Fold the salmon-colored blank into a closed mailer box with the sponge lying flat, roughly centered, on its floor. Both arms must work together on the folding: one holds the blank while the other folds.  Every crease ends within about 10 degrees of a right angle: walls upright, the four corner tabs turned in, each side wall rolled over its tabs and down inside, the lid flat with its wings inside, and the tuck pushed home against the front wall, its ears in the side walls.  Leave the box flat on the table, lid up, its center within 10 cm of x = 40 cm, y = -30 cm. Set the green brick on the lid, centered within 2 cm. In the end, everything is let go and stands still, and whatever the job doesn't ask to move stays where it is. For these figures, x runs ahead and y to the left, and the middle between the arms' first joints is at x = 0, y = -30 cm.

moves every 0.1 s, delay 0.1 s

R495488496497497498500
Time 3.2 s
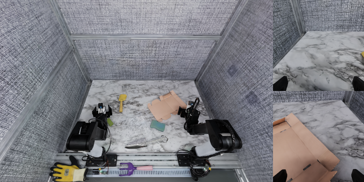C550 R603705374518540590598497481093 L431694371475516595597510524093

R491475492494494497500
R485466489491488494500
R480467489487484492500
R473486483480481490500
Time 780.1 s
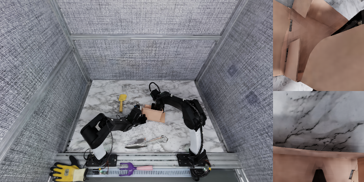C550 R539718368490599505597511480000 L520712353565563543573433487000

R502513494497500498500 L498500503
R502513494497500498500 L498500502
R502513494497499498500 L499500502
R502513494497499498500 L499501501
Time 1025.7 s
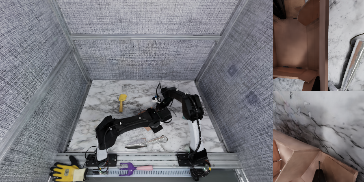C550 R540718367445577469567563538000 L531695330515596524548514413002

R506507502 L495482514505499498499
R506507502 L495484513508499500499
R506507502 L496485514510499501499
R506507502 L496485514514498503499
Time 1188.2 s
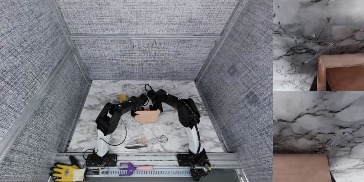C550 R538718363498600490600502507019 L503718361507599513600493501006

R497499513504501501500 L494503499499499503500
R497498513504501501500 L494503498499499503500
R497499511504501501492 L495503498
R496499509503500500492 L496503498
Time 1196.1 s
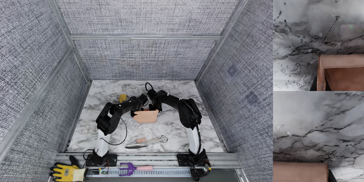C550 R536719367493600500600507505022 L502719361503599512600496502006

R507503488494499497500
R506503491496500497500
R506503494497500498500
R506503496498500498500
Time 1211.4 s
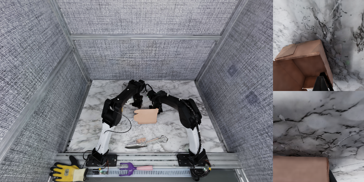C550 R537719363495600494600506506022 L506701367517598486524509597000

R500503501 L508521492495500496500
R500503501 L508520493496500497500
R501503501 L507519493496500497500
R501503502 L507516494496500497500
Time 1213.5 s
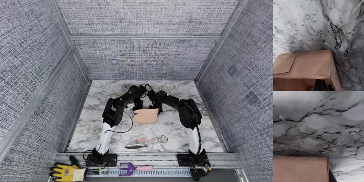C550 R537719363495600494600506506022 L508712364520596481524514596000

R501504501
R501503501 L497500499
R501503501 L494500497
R501503501 L493500497
R501503501 L493497499
R501503501 L494492502
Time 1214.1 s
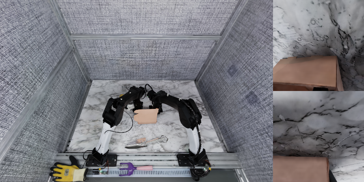C550 R537719363495600494600506506022 L507714362519596478524517595000

R501503501 L493490503503500499500
R501503501 L492488504504500499500
R501503501 L493487504504500499500
R501503501 L493486505504500499500
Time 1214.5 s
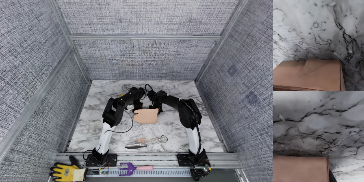C550 R537719363495600494600506506022 L507716361519596477525518595000

R501503501 L493485506504500499500
R501503501 L493485506504499499500
R501503501 L493485506504499499500
R501503501 L494487505504499500500
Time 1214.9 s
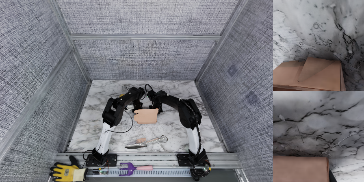C550 R537719363495600494600506506022 L506714362520596478525517595000

R501503501 L497491503
R501503501 L499496500
R501503502
R501503501 L500502498
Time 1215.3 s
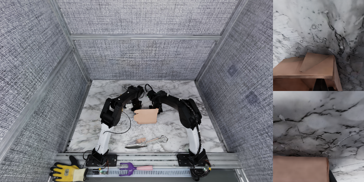C550 R537719363495600494600506506022 L505711363520596482524513596000

R501503501 L501502498
R500503501 L501501498
R501503501 L501501498
R501503502 L500501498
R501503502
R501503501
R500503501
R500503502
R501503501 L505499502
R501503502 L511498504
R501503502 L510488507499500499500
R501503501 L508481510499500498500
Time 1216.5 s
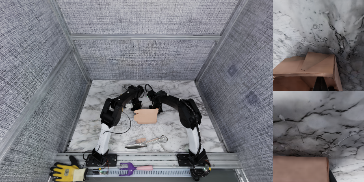C550 R537719363495600494600506506022 L506709364520596483525512596000

R500503501 L503483509
R500503501 L499487507496500500500
R501503502 L499497503495500500500
R501503502 L498504501495500500500
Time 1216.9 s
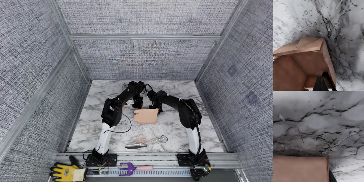C550 R537719363495600494600506506022 L507701367521596484525510596000

R501503502 L483508500494499496500
R500503501 L470507502495499492500
R500503502 L464509501494498490500
R501503502 L468502504498499488500
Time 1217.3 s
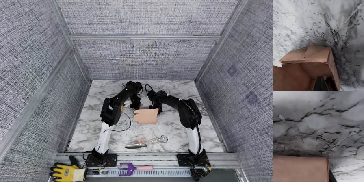C550 R537719363495600494600506506022 L498706365522594475523520595000

R501503502 L488502504502501489500
R501503502 L502510500504502491500
R500503501 L509517498504502493500
R500503501 L511518498504501494500
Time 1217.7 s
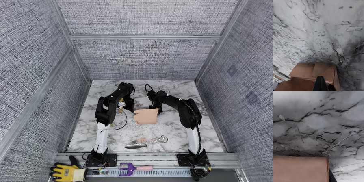C550 R537719363495600494600506506022 L492710363527592473523521595000

R500503501 L512513502505501494500
R501503502 L512504506505501494500
R501503502 L511497508505501495500
R501503502 L513495508505500495500
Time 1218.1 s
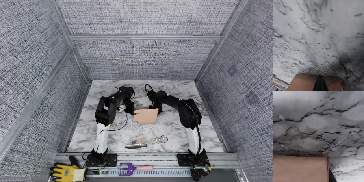C550 R537719363495600494600506506022 L492715362528592474523520595000

R500503501 L516495506504500496500
R500503501 L518495505503500496500
R501503502 L519495505503500496500
R501503502 L516494506502499496500
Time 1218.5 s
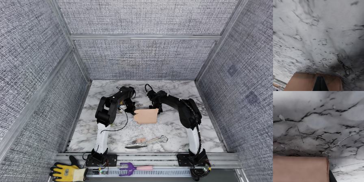C550 R537719363495600494600506506022 L495715362528593474525519595000

R501503502 L516495508502498496500
R500503501 L517495509502498496500
R500503502 L516497507502498497500
R501503502 L514499506501498497500
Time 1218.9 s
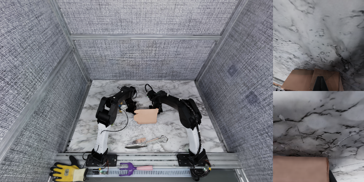C550 R537719363495600494600506506022 L497713362529593476526517595000

R501503502 L511500505501498497500
R500503502 L509500506501498497500
R500503501 L509500506501499497500
R501503502 L509500506501499497500
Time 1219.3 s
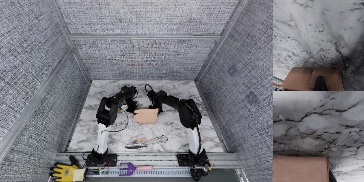C550 R537719363495600494600506506022 L497713362529593476525517595000

R501503502 L509500506501499497500
R501503502 L507502504
R500503501 L504503502
R500503501 L502504500
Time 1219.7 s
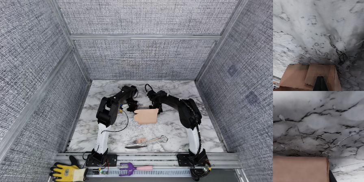C550 R537719363495600494600506506022 L499713364531592478525515596000

R500503501 L501503500
R501503502
R501503502
R501503502
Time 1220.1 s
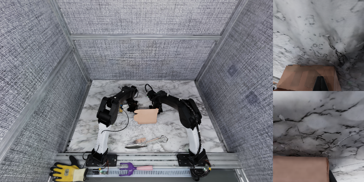C550 R537719363495600494600506506022 L500713364531592477524515596000

R500503501
R500503501
R501503501
R501503502 L501500500
R501503502
R501503501
R500503501 L492499500
R500503501 L485498501
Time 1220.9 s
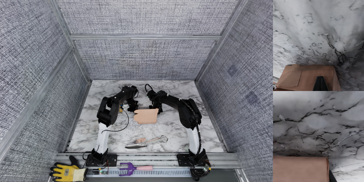C550 R537719363495600494600506506022 L500713364531592477525515596000

R501503501 L483476507502500503500
R501503502 L482455511505501505500
R501503502 L483436511510501508514
R501503501 L483430505514501512508
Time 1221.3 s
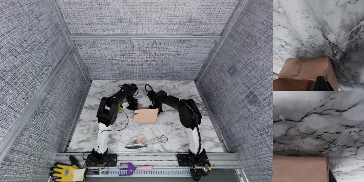C550 R537719363495600494600506506022 L500704369531593482525510596003

R500503501 L482429492514501516522
R500503501 L484425487516500517515
R501503501 L489429481516500516525
R501503502 L489436478515499515515
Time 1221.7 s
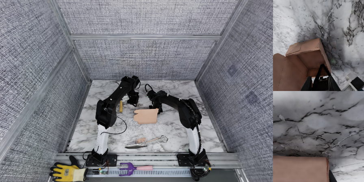C550 R537719363495600494600506506022 L500684368521598497527497596032

R501503502 L487451475512498514518
R501503501 L488462475509497512510
R501503501 L490476472506497509506
R500503501 L493484470505497506500
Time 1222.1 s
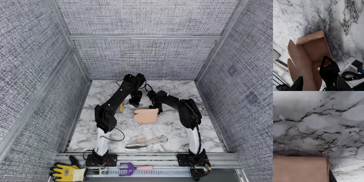C550 R537719363495600494600506506022 L502673360512599504529493595049

R501503501 L491488478505497504500
R501503501 L490490489505497503500
R501503501 L491504498500497499500
R501503501 L491520497493497496500
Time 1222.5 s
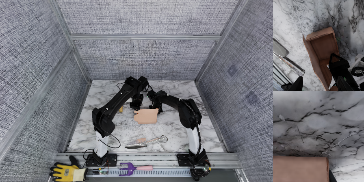C550 R537719363495600494600506506022 L502672354510599503529494595049

R501503501 L492529495489498495500
R501504501 L494526497489498494500
R501503501 L497519499492499494500
R501503501 L498518498492501495500
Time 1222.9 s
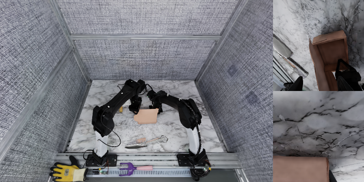C550 R537719363495600494600506506022 L501681351514599490526506596049

R501503501 L497519498493501497500
R501503501 L495519499493501499500
R501503501 L495516499494501500500
R501504501 L494511500496501500500
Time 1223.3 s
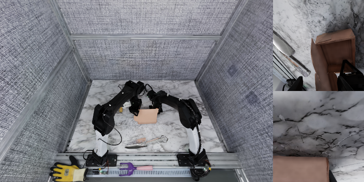C550 R537719363495600494600506506022 L502686350517597483526512596049

R501503501 L493510500
R501503501 L492511500
R501503501 L492513500
R501503501 L492512500
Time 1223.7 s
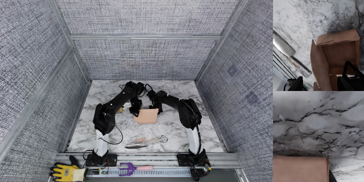C550 R537719363495600494600506506022 L502689349517597481527515595049

R500503501 L492508501
R500503501 L492504502
R501503501 L493501502
R501503502 L492500501
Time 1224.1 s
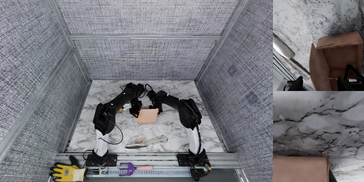C550 R537719363495600494600506506022 L502691349517597480527515595049

R501503502 L492500501
R501503501 L492500500
R500503501 L493499500
R500503501 L495498500
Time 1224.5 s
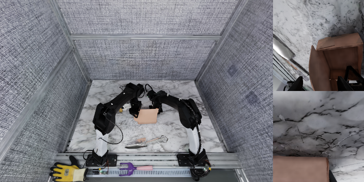C550 R537719363495600494600506506022 L501692349516597479527516595049

R501503501 L497496501
R501503502 L498495501
R501503502 L498496501
R501503501 L498497501
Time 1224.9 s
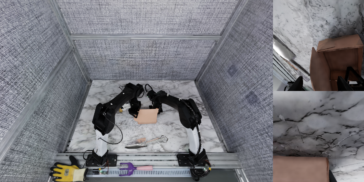C550 R537719363495600494600506506022 L501691349517597480527515595049

R500503501 L499499501
R500503501 L499501500
R501503501
R501503502
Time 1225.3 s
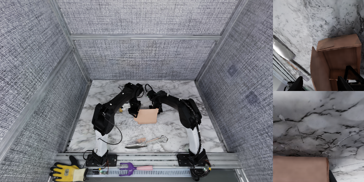C550 R537719363495600494600506506022 L500691349516597481527514595049

R501503501 L486501499500500501509
R501503501 L472501498500500501509
R501503501 L466500500500500500509
R501503501 L470498504501500499505
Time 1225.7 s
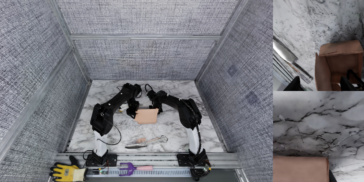C550 R537719363495600494600506506022 L493691349516597480525516596060

R500503501 L482499508502510500506
R501503501 L489503509502518501500
R501503501 L495504511502525501505
R501503502 L496506513501527502500
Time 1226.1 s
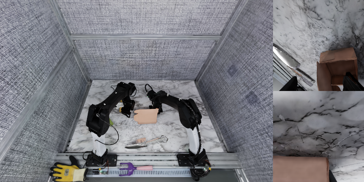C550 R537719363495600494600506506022 L488690352515597483536510593067

R501503501 L497509514500528503500
R500503501 L496510513500529504500
R500503501 L496509512500529504506
R501503501 L497509512500529504505
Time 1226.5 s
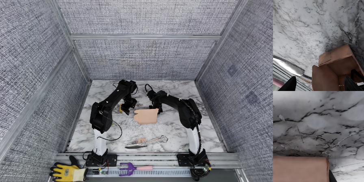C550 R537719363495600494600506506022 L488691357510598484559508580071

R501503502 L499511511500529504506
R501503502 L501513511499530505500
R501503501 L504515507499530505505
R500503501 L506516506500530505500
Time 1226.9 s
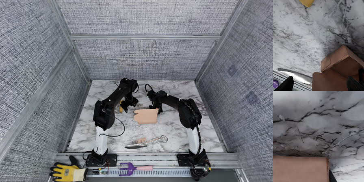C550 R537719363495600494600506506022 L488692362504599485577507563078

R500503501 L509517501500530505500
R501503501 L512517500501530504500
R501503502 L512518501501530504506
R501504502 L512520502502530503506
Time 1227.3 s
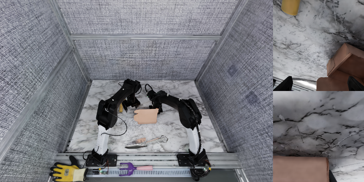C550 R537719363495600494600506506022 L490694361497599486592508539082

R500503501 L510523502502530504506
R500503501 L509526502502530504500
R501503501 L508530502502524503507
R501503502 L508532502501517503505
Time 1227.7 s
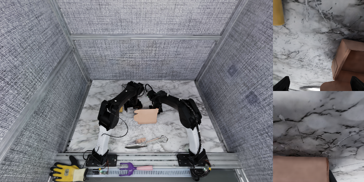C550 R537719363495600494600506506022 L492699360492599489599509514089

R501504502 L507526503501511502500
R501503501 L507523504502507501500
R500503501 L506524503501504501500
R500503501 L505525501500503502500
